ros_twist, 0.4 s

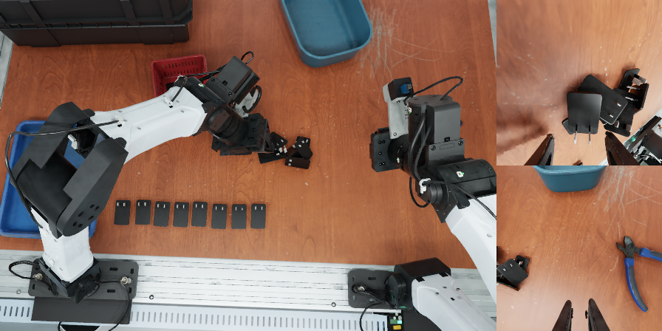R 272 -244 131, 56 11 -82, 21 -98 1, 16. L 269 -22 32, -11 -52 -85, -3 -85 52, 46. Camera 8 4 855, 26 -1 -96, 4 -100 2

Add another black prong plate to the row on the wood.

right_twist: {linear: {x: 0.000, y: 0.000, z: 0.000}, angular: {x: 0.00, y: 0.00, z: 0.00}}
right_gripper: {position: 0.016}
left_twist: {linear: {x: -0.001, y: 0.001, z: 0.000}, angular: {x: 0.00, y: 0.00, z: 0.00}}
left_gripper: {position: 0.046}
